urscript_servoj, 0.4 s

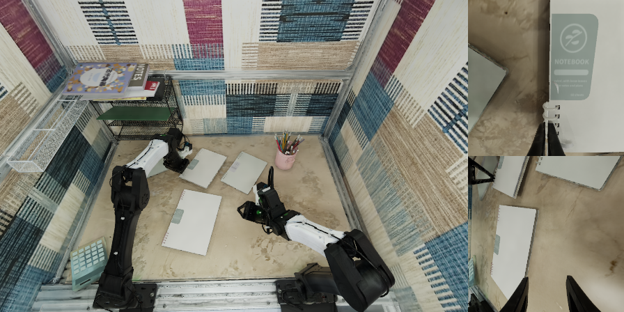R joints 28 75 29 2 -17 45, 270 -105 81, 46 57 -68, 1 -77 -64, 41. L joints -13 143 127 -65 4 14, 503 179 30, 11 -10 -99, -45 -89 4, 5. Camera -116 -61 905, 63 -1 -78, -2 -100 0
servoj([0.4826, 1.3068, 0.4977, 0.0411, -0.2885, 0.7777]) # right
rq_move(146) # right
servoj([-0.2217, 2.4954, 2.2080, -1.1351, 0.0752, 0.2366]) # left
rq_move(242) # left

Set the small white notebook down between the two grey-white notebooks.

servoj([0.5606, 1.4074, 0.5404, 0.1460, -0.4390, 0.9769]) # right
rq_move(148) # right
servoj([-0.2272, 2.4983, 2.1772, -1.0567, 0.0298, 0.2111]) # left
rq_move(211) # left
